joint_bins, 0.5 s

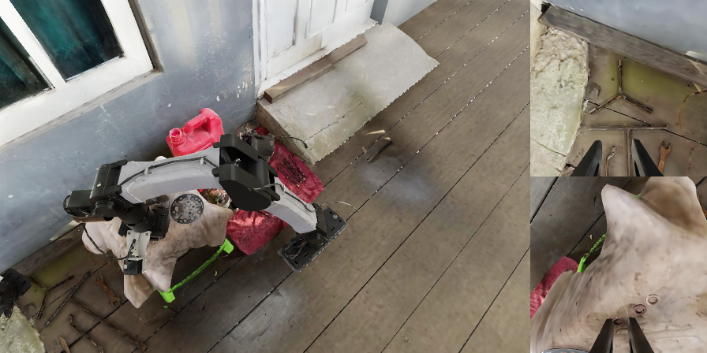R joints 52 122 111 -79 1 -83, 251 26 322, 0 -1 -100, 70 71 -1, 15. L joints 11 120 66 -7 -4 -8, 449 408 181, 45 17 -88, 35 -94 -1, 29. Camera -120 -17 1014, 39 -34 -85, -66 -75 -1

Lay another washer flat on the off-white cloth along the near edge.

132 103 109 119 129 164 40 128 128 128 128 128 128 83
